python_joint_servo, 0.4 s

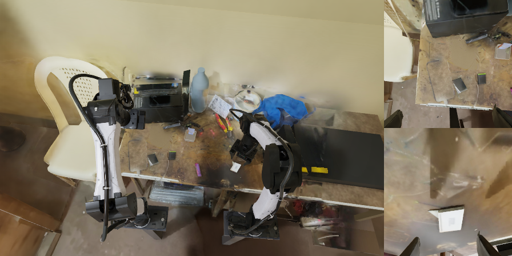R joints 7 103 70 -67 -6 37, 271 -175 48, -19 9 -98, -49 -87 1, 55. L joints 12 78 99 -83 6 10, 282 275 303, 48 0 -88, 1 -100 1, 92. Camera -150 32 970, 53 2 -85, 7 -100 2
right.servo_j([0.130, 1.803, 1.219, -1.170, -0.106, 0.638])
right.gripper.move(0.055)
left.servo_j([0.218, 1.361, 1.735, -1.457, 0.112, 0.179])
left.gripper.move(0.092)

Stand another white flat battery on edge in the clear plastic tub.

right.servo_j([0.125, 1.822, 1.170, -1.112, -0.103, 0.632])
right.gripper.move(0.056)
